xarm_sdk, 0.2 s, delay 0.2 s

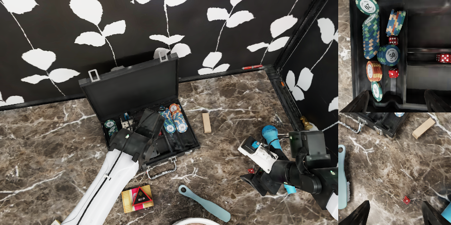R 340 -273 111, 41 35 -84, 64 -77 -1, 76. L 468 52 67, 34 15 -93, 19 -98 -9, 80. Camera 211 -9 766, 47 -9 -88, -19 -98 0
right.set_servo_cartesian([340.1, -273.3, 111.1, -179.4, -32.5, 39.8])
right.set_gripper_position(701)
left.set_servo_cartesian([468.0, 51.9, 66.7, -174.6, -21.4, 8.8])
left.set_gripper_position(742)

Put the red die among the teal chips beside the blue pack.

right.set_servo_cartesian([340.0, -273.2, 111.1, -179.3, -32.5, 39.7])
left.set_servo_cartesian([472.1, 57.1, 72.9, -173.8, -22.9, 9.8])
